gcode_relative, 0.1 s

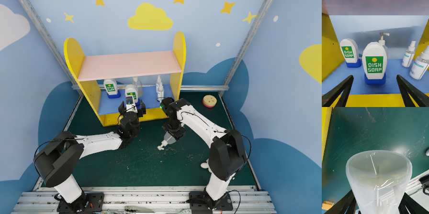R 289 -135 134, 0 1 -100, -72 -70 0, 69. L 437 89 242, 99 16 0, 16 -99 1, 92. Camera -52 -56 800, 63 -2 -78, -1 -100 2

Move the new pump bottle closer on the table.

T1 G91 G1 X1.3 Y0.8 Z0.1 A0.1 B-0.2 C-0.1 S27.8
T2 G91 G1 X0.0 Y0.0 Z0.0 A-0.1 B0.2 C0.0 S91.8
